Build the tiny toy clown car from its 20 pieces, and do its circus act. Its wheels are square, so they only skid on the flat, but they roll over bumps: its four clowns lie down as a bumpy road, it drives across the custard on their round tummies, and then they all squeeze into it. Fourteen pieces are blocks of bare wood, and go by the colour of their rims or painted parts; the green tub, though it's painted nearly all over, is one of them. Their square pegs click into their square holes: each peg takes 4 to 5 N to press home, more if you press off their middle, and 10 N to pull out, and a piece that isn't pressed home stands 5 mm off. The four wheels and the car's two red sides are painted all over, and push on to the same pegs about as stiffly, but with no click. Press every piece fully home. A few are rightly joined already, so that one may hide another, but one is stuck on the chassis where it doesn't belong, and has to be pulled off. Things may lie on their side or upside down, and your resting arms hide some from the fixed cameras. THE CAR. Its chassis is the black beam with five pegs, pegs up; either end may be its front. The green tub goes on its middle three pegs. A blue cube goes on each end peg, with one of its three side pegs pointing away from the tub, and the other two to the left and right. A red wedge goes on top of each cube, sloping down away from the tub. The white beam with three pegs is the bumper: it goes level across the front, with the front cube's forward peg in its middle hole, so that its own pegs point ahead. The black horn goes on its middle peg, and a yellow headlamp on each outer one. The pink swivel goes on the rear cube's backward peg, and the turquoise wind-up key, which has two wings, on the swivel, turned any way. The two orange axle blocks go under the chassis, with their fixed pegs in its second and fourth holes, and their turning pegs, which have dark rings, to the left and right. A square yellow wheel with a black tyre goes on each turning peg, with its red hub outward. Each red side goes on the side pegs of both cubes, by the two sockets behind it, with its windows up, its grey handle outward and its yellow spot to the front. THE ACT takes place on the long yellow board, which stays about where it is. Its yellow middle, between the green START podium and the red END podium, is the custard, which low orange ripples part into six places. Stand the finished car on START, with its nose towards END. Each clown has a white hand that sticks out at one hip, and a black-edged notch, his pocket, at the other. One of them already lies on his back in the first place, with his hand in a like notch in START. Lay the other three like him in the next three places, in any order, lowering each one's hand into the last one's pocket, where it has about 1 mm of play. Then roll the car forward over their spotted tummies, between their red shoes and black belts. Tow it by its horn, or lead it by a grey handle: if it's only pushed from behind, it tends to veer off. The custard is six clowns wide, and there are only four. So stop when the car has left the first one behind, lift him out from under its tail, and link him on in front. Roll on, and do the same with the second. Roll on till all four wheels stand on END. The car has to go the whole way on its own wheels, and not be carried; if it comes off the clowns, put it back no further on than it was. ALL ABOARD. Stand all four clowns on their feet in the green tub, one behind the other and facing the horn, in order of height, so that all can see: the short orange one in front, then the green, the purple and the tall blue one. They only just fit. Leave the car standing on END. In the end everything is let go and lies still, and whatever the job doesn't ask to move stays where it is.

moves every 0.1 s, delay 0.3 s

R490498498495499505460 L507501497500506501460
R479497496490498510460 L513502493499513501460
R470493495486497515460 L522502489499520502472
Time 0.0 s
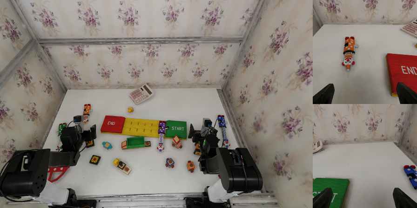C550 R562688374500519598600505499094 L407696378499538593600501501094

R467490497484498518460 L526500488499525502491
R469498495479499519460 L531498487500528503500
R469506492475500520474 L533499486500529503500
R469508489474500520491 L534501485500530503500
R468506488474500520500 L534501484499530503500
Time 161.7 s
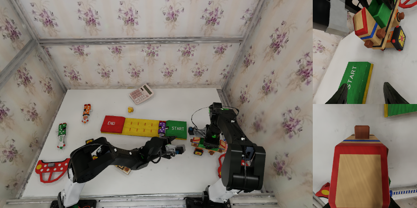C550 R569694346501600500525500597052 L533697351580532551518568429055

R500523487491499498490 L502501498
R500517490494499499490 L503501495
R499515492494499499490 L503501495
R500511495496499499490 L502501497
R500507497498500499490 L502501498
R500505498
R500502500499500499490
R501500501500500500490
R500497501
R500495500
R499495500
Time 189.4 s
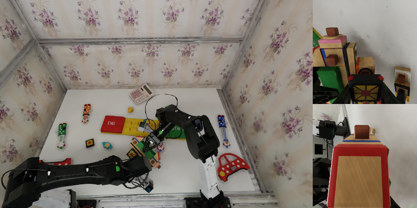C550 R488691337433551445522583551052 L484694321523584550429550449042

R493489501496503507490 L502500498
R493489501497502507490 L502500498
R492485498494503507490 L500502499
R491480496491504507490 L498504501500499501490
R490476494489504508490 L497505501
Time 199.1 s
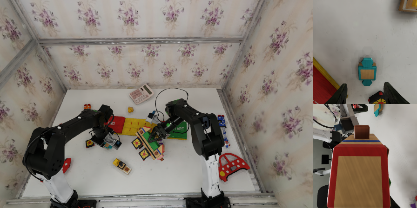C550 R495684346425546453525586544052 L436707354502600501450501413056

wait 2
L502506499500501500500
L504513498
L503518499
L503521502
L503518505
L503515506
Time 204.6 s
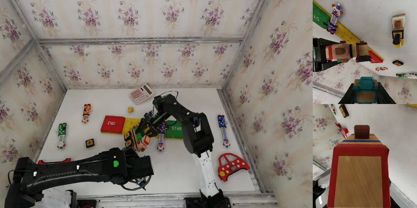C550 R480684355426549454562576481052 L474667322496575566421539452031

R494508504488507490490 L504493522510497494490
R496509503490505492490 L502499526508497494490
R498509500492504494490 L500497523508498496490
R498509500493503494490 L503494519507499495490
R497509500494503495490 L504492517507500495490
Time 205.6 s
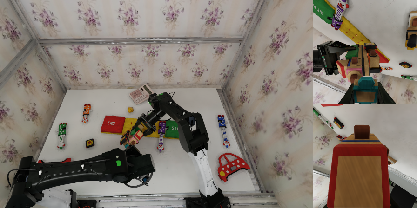C550 R476684358427549453568559456052 L476670328498569572422544455031

R499508500498501498490 L501492513506499495490
R499508500498501498490 L500490511505499495490
R499508500 L501488509505499495490
R499508500 L501486507505499495490
R499508500 L501486506505499495490
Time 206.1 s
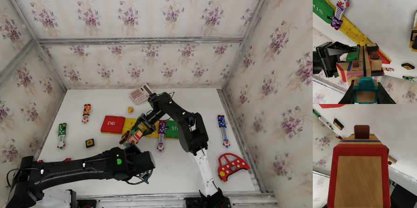C550 R475684358427550454568558454052 L476672330498569573422545456031

R499508500 L500486506505499495490
R499508500 L500486506505499495490
R499508500 L500486506505499495490
R499508500 L500487506505499495490
R499508500 L500487506505499495490
R500508499 L499487506505498495490
R500507499 L499486506505498495490
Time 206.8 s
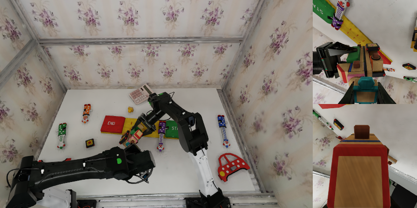C550 R475684358427550454568557454052 L476672331499568573422545456031

R501507499 L499486506505498495490
R500506499 L499486506505498495490
R501506499 L499486506505498495490
R501506499 L499486506505498495490
R501506499 L499487506504498496490
R501506499 L500490505504499497490
R501506499 L501494503503499499490
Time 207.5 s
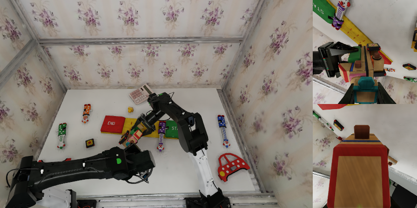C550 R475685358427550454568557454052 L476671331500568574423547457031

R501506499 L501496502
R501505499 L501496502
R500504500 L501496502
L501497501
L501497501
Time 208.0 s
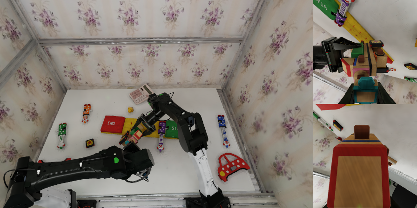C550 R475686358427550454568556453052 L476670332500566575424549457031

L501497501
L501497501
L502497503500499498490
L503498505499498497490
L504499507499497495490
L507499507498497494490
L508499504498498495490
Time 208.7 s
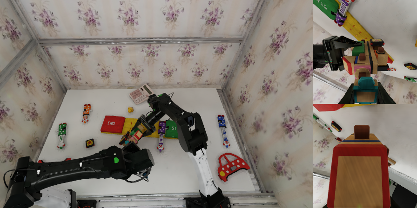C550 R475687358427550453568556453052 L476670332500566575425549456031

L509499502498499496490
L509499501499500496490
L508500501499500497490
L507500501
L507500501
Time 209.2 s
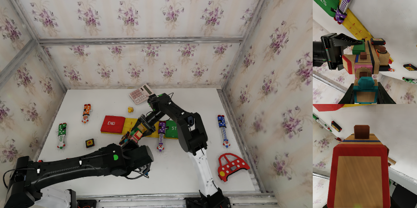C550 R475687358427550453568556453052 L475669334500567574427551454031

L506501501
L506501501
L506500501
L506501501
L506501501
L506501501
L506501501
L506501501
L506501501
L506500501
L505500501
L503499500
hold
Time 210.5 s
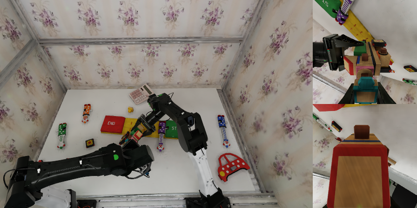C550 R475686358427550453568556453052 L476670334500567574428552454031

hold
R501500499 L501500500
R501501498499500499490 L500500500
R503500496497500498490
R504499493495500497490
R505499490493500496490
R506498489492500495490
R507498488492500495490
R507498488491500495490
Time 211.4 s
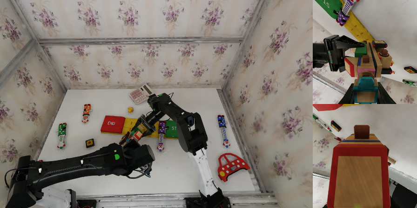C550 R475686357428550453569554452052 L477670334501567574428552454031

R507497487491500495490
R507496486490500495490
R507496486490500495490
R508495486490500495490
R507495487491500496490
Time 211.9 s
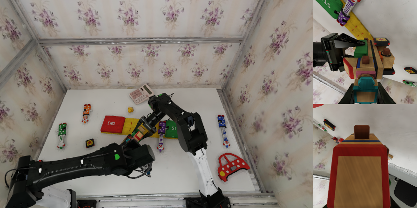C550 R477686355430550449571548449052 L477670334502567574429553454031

R506494488492500497490 L498500500
R503488487492500499490 L497502502501499503490
R500483484492500501490 L495504503500499503490
R498480482491500503490 L494506503500498504490
R497477481491499504490 L494507504500498504490
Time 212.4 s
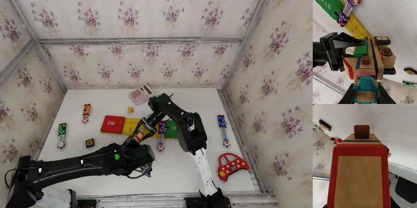C550 R477687354431550448572545448052 L478670334502568573429553453031

R496475480491499504490 L493508504500498505490
R496475480491499504490 L493508504500498505490
R494473479490499505490 L493509505500498505490
R493470478490499506490 L492510505500498506490
R492468477490499507490 L492511506500497506490
R491466476489499508490 L491512506499497506490
R492466476489499508490 L491512506500497506490
R492466476489499507490 L491512506500497506490
R492466476489499507490 L491512506500497506490
R492466476489499507490 L491512506500497506490
R492467476489500507490 L491512506500497506490
R492467476488500507490 L491512506500497506490
R493467476488500507490 L491512506500497506490
R493467476488500507490 L491512506500497506490
R489461475488500510490 L492516506496497508490
R487455474487500512490 L492519505493496509490
R486453474487501512490 L492519505492496509490
R487453473486501512490 L492518504493496507490
R488453472485501511490 L492517503494497506490
R489454472485501511490 L492517500498500505490
R490454473485501510490 L492518499500503504490
